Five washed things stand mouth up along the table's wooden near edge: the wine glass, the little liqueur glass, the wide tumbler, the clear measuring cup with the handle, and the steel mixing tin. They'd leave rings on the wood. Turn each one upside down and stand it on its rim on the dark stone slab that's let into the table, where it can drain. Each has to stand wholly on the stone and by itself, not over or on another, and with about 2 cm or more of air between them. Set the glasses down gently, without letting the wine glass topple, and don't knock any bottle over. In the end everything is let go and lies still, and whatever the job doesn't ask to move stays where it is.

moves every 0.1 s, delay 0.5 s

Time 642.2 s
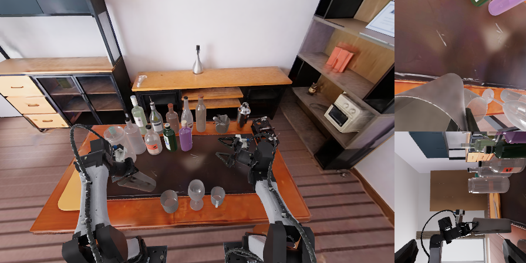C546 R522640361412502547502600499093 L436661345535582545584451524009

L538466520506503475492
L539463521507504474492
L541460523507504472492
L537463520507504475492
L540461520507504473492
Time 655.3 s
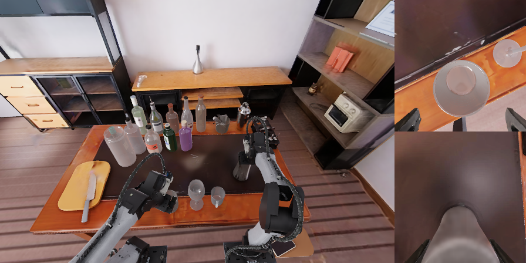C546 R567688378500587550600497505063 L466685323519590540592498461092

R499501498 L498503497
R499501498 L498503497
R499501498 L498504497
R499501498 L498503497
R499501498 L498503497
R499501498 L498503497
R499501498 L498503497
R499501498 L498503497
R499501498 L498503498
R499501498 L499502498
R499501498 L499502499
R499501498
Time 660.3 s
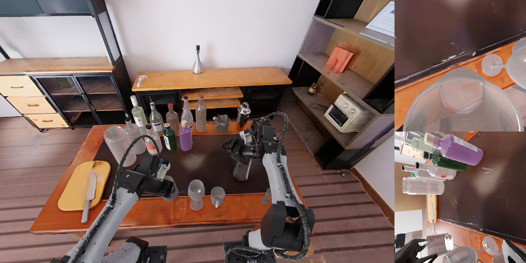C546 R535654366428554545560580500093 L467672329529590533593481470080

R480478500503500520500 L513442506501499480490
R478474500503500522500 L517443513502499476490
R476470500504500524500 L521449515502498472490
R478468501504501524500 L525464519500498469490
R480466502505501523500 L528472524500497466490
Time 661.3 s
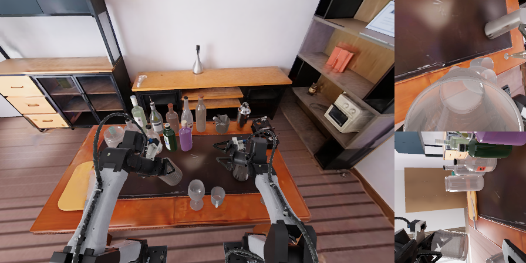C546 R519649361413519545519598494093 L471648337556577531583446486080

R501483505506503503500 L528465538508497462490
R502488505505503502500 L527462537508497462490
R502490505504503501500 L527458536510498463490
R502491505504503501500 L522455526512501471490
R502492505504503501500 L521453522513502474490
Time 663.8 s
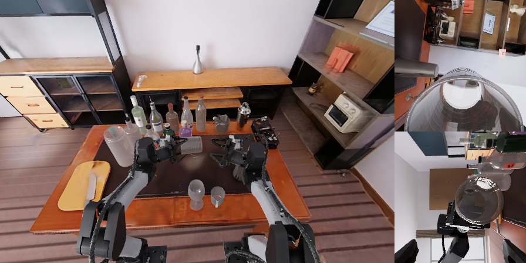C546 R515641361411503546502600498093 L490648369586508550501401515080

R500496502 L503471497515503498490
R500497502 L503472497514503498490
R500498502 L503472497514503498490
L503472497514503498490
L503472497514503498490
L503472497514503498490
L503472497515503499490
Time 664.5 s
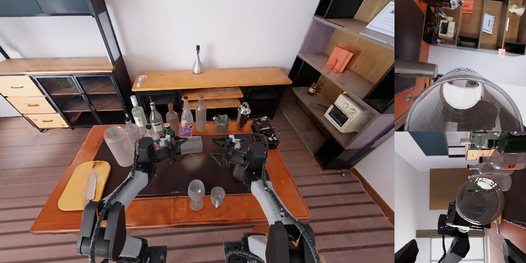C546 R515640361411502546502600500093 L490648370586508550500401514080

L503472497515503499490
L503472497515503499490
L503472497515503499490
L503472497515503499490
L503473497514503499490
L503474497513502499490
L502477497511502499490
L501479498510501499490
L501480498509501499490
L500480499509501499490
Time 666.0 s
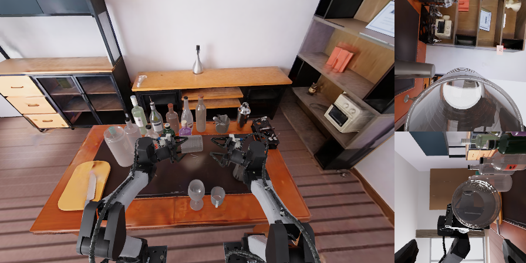C546 R515640361411502546502600500093 L491646369587505549500400509080

R499503502 L500485500506500499490
R498505504 L500488500505500499490
R497505505500499501500 L500491500504500500490
R497504505 L499493500503500500490
R497504505501498501500 L499494500
R496504504 L499496500502500500490
R496503504 L499496500
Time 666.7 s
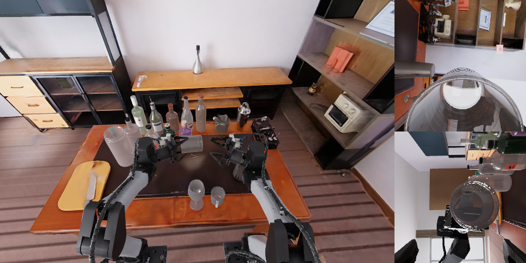C546 R514641362411503546502600499093 L491645369587504548500400509080

R496503503500498501500 L499496500
R496503504 L499496500
R496502504500498502500 L499496500
R495502504 L500496500
R495501504501498502500 L500496500
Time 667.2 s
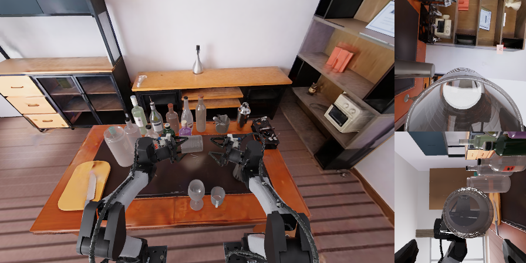C546 R513643365411502545502600499093 L491645369587505548500400509080

R496500503 L500496500
R495499503 L500496500
R493498502 L500496500
R493497502 L500496500
R493498503 L500496500
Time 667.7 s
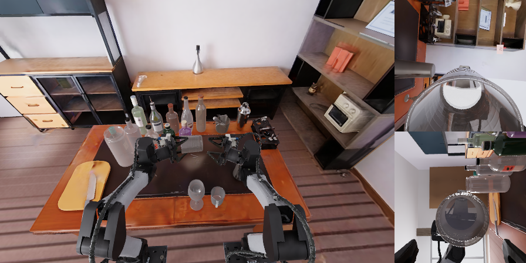C546 R512646367410502543502600499093 L491646369587505548500400509080

R493499505 L501496500
R493499505 L500496500
R493499504 L500496500
R494499504 L500496500
R494499504 L500496500
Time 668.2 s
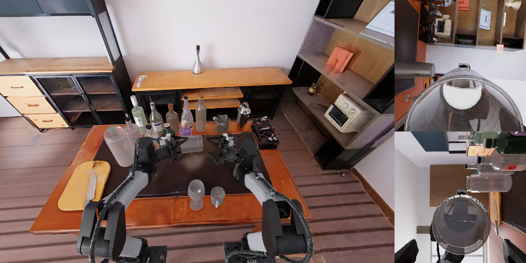C546 R509646368409501542501600500093 L491646369587505548500400509080

R493500505 L500496500
R493500505 L500497500
R494500504 L500497500
R494499504 L500497500
R493499505 L500498500
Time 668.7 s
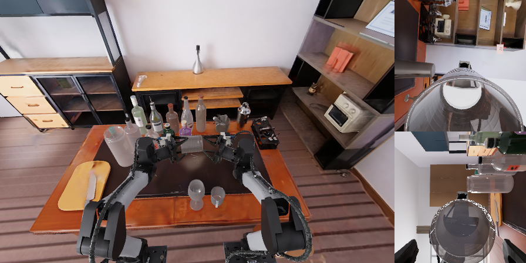C546 R506645369409501542501600501093 L491646369587505548500400509080

R493499505 L500498500
R493500505
R493500504
R494500504
R493499504
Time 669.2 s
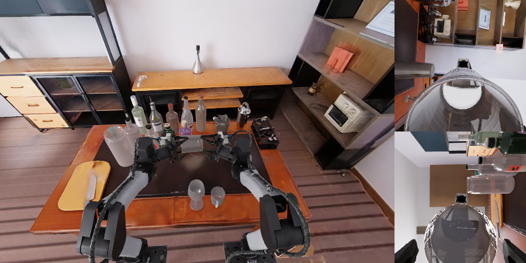C546 R503646370409501542501600500093 L491645369587504548500400508080

R493499505
R494499504499500500500
R497500503
R499501502
R499503501
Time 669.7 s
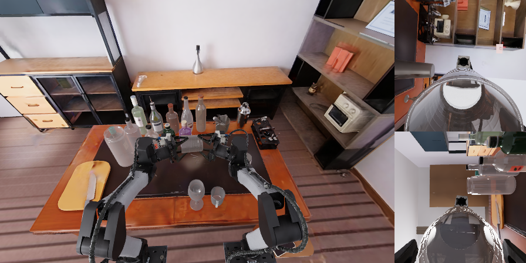C546 R500646372409501542501600500093 L491645369587504548500400508080

R499504501
R499504501
R500503501
R500504501
R500503501
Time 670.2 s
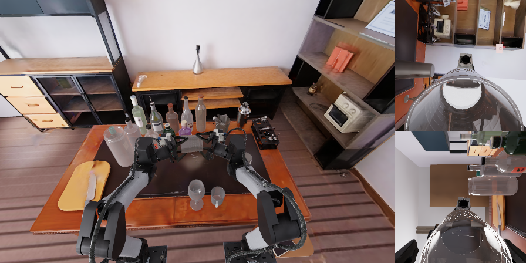C546 R498645373409500542501600501093 L491645369587504548500400508080

R500503501
R500503501
R500503500
R500504500
R500504500
R500503500
R500503500
R500504500
R500503500
R500503500
R500503500
R500503500
R500503500
R500503500
R500503500
R500502500
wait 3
R500501500500500500460
R500501500500500500460
R500501500500500500460
R500500500500500500460
R500501500500500500460
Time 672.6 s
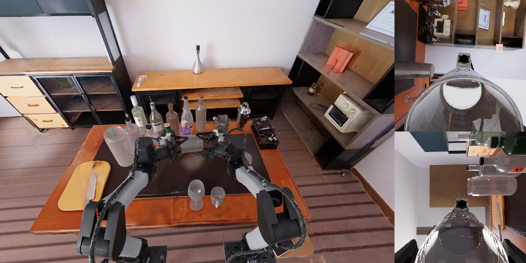C546 R498645373409501542501600500093 L491645369587504548500400507080

L500501500499500500514
L500501500499500500514
L500501500499500500513
R500498499 L500504500
R500498499 L500504500
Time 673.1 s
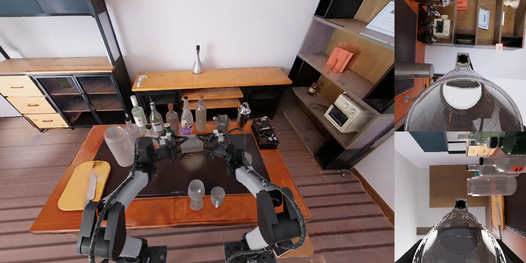C546 R498645373409501542501600499076 L491645369588504548500400507080

R500498499 L500504500
R503498499 L495504499
R507498500 L490504499
R514500500502500499490 L481504497
R520502500502500497490 L472503495
R524509502502500491490 L468502494499497500487
R527516504502502484490 L470501493500495500487
R527526505501504477490 L475498491502494500492
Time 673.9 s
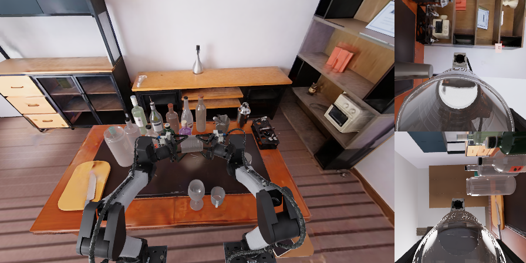C546 R498646373409502542501600498076 L491644369588503548500400506093

R527539505500505472490 L478495489503494500500
R530550507499507468490 L478495490504494500500
R522540502502503468490 L486511490497496500500
R515525498506498469490 L489528493490497499500
R514518497508496470490 L488533495488497499500
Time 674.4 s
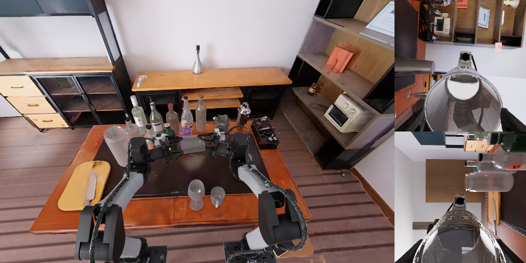C546 R500644371407507536509599504076 L484644366588503547500400508081

R513518497508496470490 L490531496488497499500
R513520497507496470490 L492529497488498499500
R513520498507496471490 L495530499488499499500
R514518500507497471490 L496533502487499499500
R514516503507497472490 L497534503486499499500
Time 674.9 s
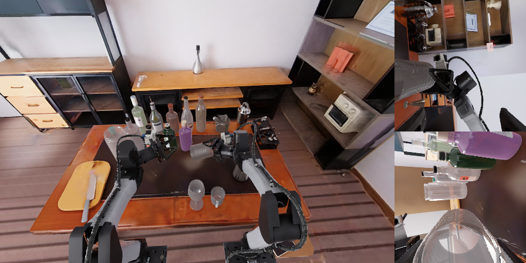C546 R511662375420541544544590496076 L478633362585495553500400491080

R514514504507497472490 L497534504486500498500
R515513506508497472490 L497534504486499498500
R516513507508498472490 L497534504486500499500
R516512507508499472490 L497534504486499499500
R517512508507499472490 L497534504486499499500
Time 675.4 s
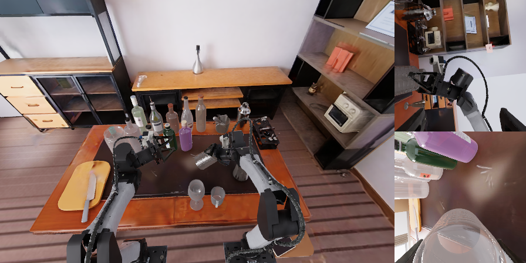C546 R517675373440568543575567499076 L476632360584494555500401489080

R517513509507499472490 L497534504486499499500
R519515509507500472490 L497534504486499499500
R517517509507500475490 L497534504486499499500
R516520507506501478490 L497534504486499499500
R513522507505501484490 L497530504487500499500
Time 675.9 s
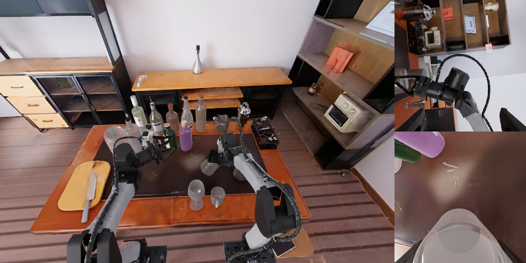C546 R523686373470585544595532504076 L476632360584494554500401489080

R510521507505501490490 L498522504490500499500
R506511508506501495490 L499514503493500499500
R503505509506501498490 L500509502495500499500
R501503510506501499490 L500508502496500499500
R500506509506500500490 L500508502496500500500
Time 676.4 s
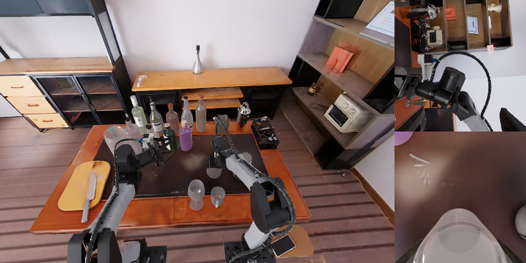C546 R527694373493589545600504507076 L476636360583497555500400494080

R500509506505500500490 L500508502496500500500
R500506505504500500490 L500508502496500500500
R500503507504500500490 L500506502
R499502508505500500490 L500506502
R500503507504500500490 L500505502
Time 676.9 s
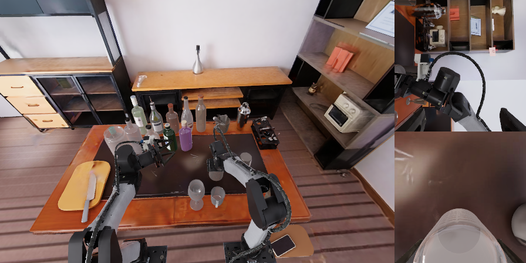C546 R529700374499589546600498506076 L476638360583498555499400498080

R500504505504500500490 L500505502
R501507503 L500505502
R501507502 L500505502
R501506501 L500505502
R502506499 L500505502
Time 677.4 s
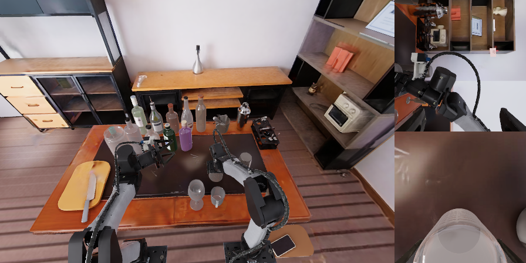C546 R529704374499588547600498506076 L476639360583499556499400500080

R502506499 L500504502
R502506499 L500503501
R502506499 L500502501
R502506499
R502506499
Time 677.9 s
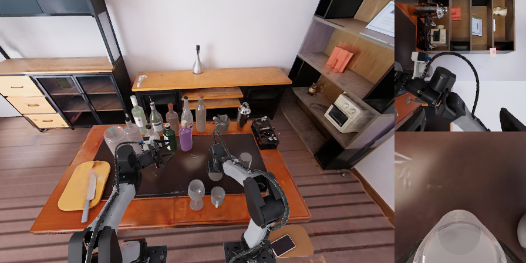C546 R529704375499587550600498506076 L476639360583500556499400501080

R502506498
R502506497
R502506497
R502506496
R502506495497501499490
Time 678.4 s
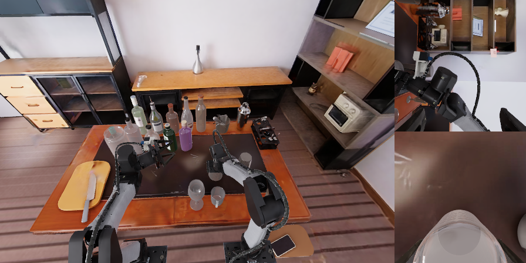C546 R529704376498586550600498506076 L476640360583500556499400502080

R502506495497501499490
R502504496497501499518
R502503496497501499518
R501501496497501499517
R501498497
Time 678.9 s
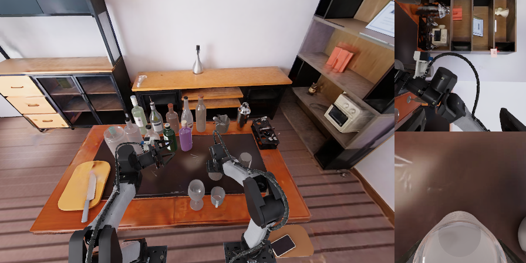C546 R529704376498586552600498506076 L476640360583500556499400502080

R501496497
R500494497
R500483497
R500471498
R500455499
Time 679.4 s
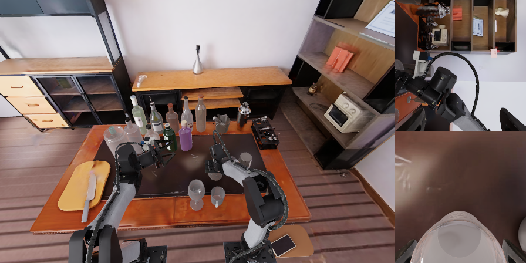C546 R529705376499586551600498506093 L476640360583500556499400502080

R501443497
R504432492
R507427487497503500500
R514430479495504499483
R521434473493506499483
R532453463492507499490
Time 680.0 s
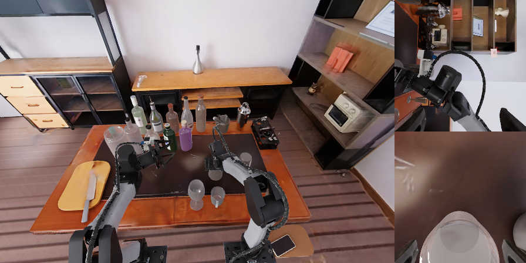C546 R529699377499586550600497506093 L476640360583500556499400502080

R539469458492507499500
R540482457492506499500
R538490457493504500500
R536498457493502500500
R536502456493502500500
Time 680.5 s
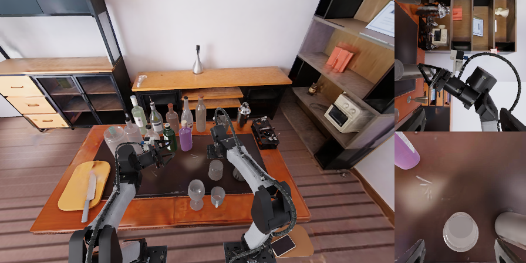C546 R529672378499585553600498505076 L476640360583500556499400502080

R526500465494501501500
R525499466495500501500
R527500465496500501500
R531501460495500501500
R524498466496499502500
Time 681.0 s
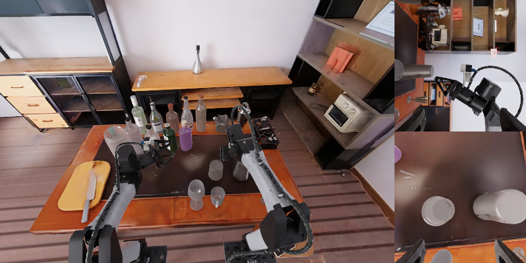C546 R547665365505587550600497495076 L476640360583500556499400502080

R522498467496498502500
R523501466495498502500
R527503461495499502500
R520501466496499502500
R518500466496498503500
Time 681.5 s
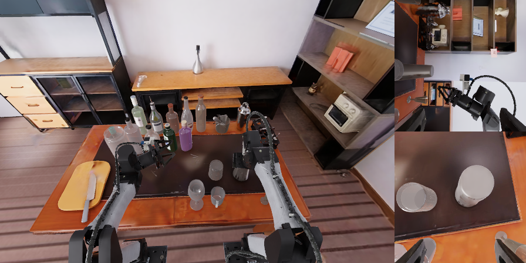C546 R561665355509587548599496489076 L476640360583500556499400502080

R519501466496497503500
R524502462495498503500
R516502467496497503500
R511508470496496504500
R511516470496496504500
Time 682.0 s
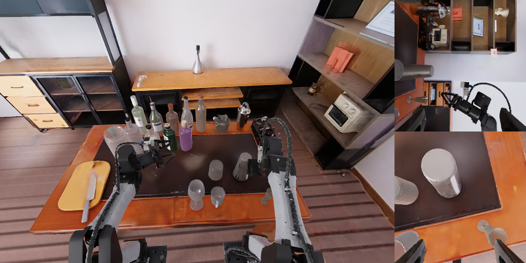C546 R573664346511588547599495486076 L476640360583500556499400502080

R511518471497497505500
R506523477498498504500
R499524486500497503500
R495525492500497503500
R497519495501498503500
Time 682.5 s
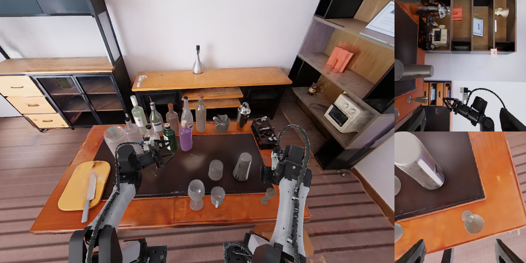C546 R585666337513589544598494482076 L476640360583500556499400502080

R499513497502499502500
R498510497503499502500
R496508497502499502500
R495506497502499502500
R494505498502499503500
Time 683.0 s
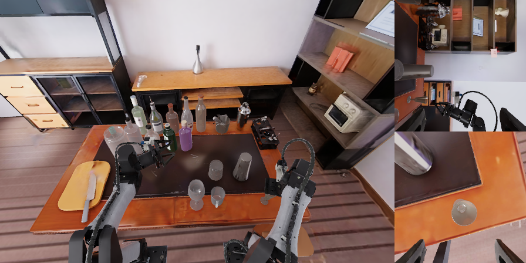C546 R590678330512591539598495481076 L476640360583500556499400502080

R494506497502500503500
R494506497501500503500
R494504497501500503500
R494501497501500503500
R494499497501500503500
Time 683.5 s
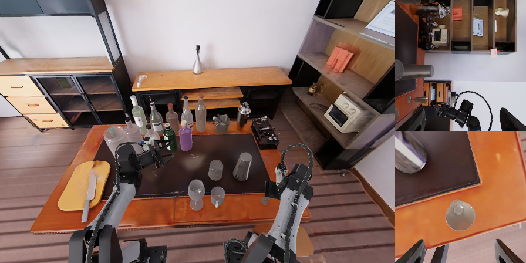C546 R591683329513591539598495481076 L476640360583500556499400502080

R493499496501500503500
R493499496501500503500
R492499495501500504500
R492498495501500504500
R492498496500499504500
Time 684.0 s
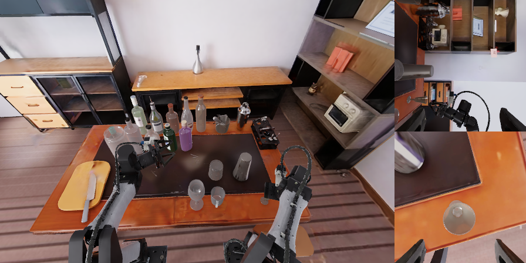C546 R591685330513591540598494480076 L476640361583500556499400502080

R492499496500499504500
R492499496500499504500
R492499496500499504500
R491499496500499504500
R491498496500499504500
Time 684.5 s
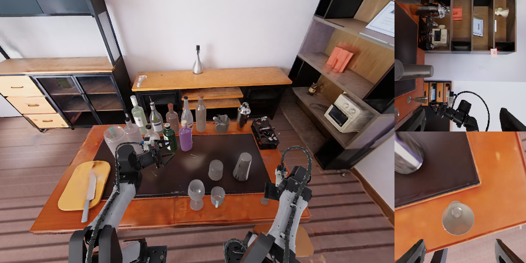C546 R592685329514591540598494480076 L476640361583500556499400502080

R492498496500499504500
R492499496500499504500
R492498496500499504500
R491499496500500504500
R492498496500500504500
R492498496500500504500
R492498496500500504500
R492499496500500504500
R492499496500500504500
R492498496500500504500
R492499496500500504500
R492499496500500504500
R492498496500500504500
R493502498500500504500
R493506500501500504500
R494515504501500505500
R495523508500500506500
R496527512500500506500
R496526516502500506500
R496521515503501505500
R497516513503501504500
R496509510503501504460
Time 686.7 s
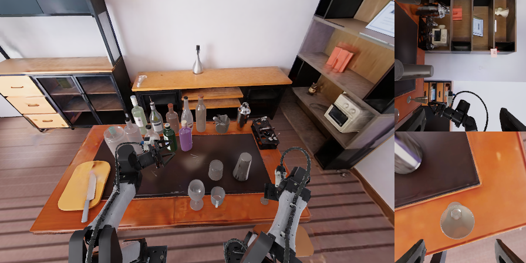C546 R592688330513591540598494480076 L476640361583500556499400502080

R495505507503501504460
R494502504502501504460
R492501501501500504460
R491501499500500505460
R491501498500500505460
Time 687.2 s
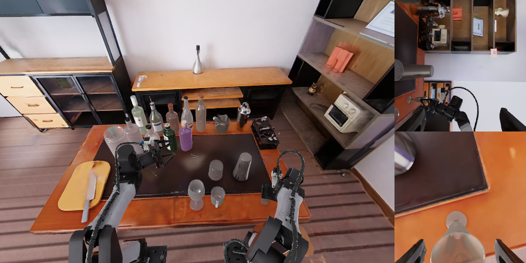C546 R593699335511591539598497481057 L476640361583500556499400502080

R491501498500500505490
R491501498500500505490
R491496497500500505490
R491490496500500505490
R485479498500500508490
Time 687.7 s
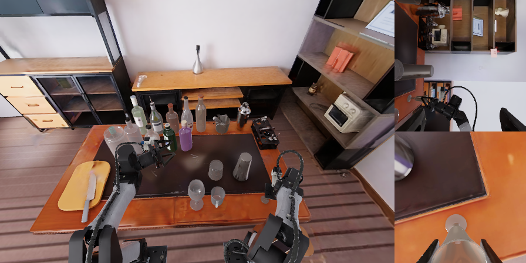C546 R594699337512590541598496481045 L476640361583500556499400502080

R480469499500500510490
R471462506502499514490
R462462510503499518490
R462470507502499519490
R458473507501499522490
R457473508500499524490
R456473509500499523490
R455472510501499524490
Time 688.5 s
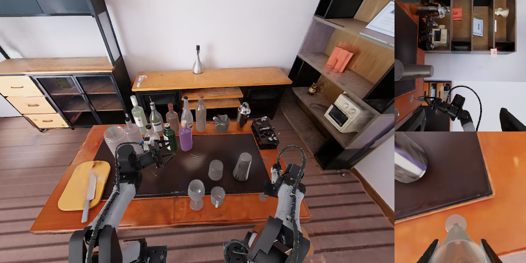C546 R588692339503591542598504482045 L476640361583500556499400502080

R453471510501499525490
R456471510501499524490
R456469511501499525490
R455468511501499526490
R457469510501499525490
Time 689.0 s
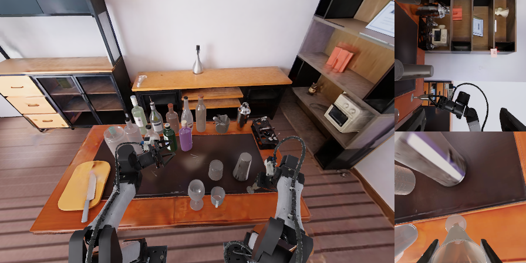C546 R576685343485589543596523486045 L476640361583500556499400502080

R455467510501499525490
R454466511501499526490
R457466512501499524490
R458464514502499525490
R458462515503499525490
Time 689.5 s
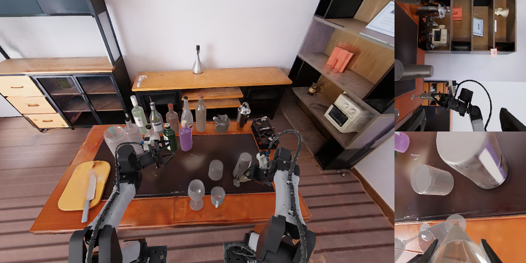C546 R561678348463582543588546489045 L476640361583500556499400502080

R460463514503499524490
R459461515503498525490
R459460516503498526490
R461462515503498524490
R460462515503497525490
